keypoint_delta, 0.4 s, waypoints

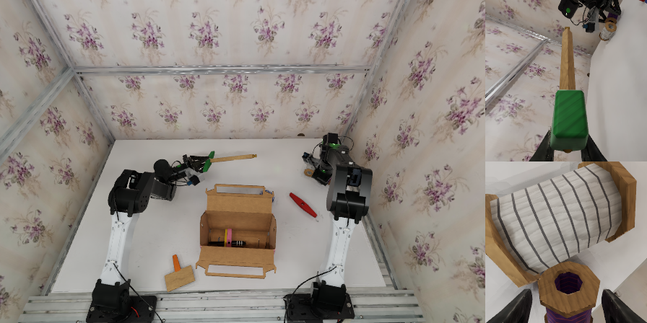R 369 856 641, 22 94 26, 64 -34 69, 68. L -141 781 661, 92 -13 37, 24 94 -26, 26. Camera 885, 1 76 65, 100 -1 0

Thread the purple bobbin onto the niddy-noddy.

R503502499496501496501499503 L500500500494476507506524493
